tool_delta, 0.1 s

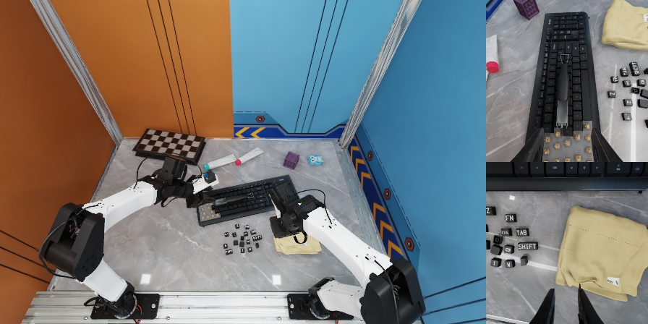R 137 772 339, -5 97 24, 97 -1 24, 24. L -116 754 464, 72 66 23, 24 8 -97, 48. Camera 885, 0 77 64, 100 0 0

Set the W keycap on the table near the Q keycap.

done
